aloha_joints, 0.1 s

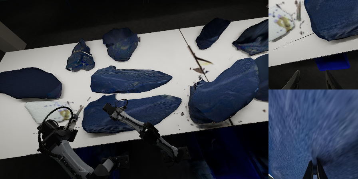R joints 51 145 131 -55 -1 113, 363 216 52, 22 29 -93, -84 -42 -33, 9. L joints 43 86 95 -78 -1 67, 234 450 262, 26 26 -93, -35 -87 -34, 46. Camera 119 14 967, 45 -1 -89, -13 -99 -6
[0.751, 1.498, 1.653, -1.357, -0.011, 1.161, 0.50, 0.887, 2.529, 2.285, -0.958, -0.011, 1.966, 0.10]

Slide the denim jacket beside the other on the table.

[0.751, 1.498, 1.653, -1.357, -0.011, 1.161, 0.51, 0.908, 2.564, 2.310, -0.882, -0.098, 2.037, 0.00]
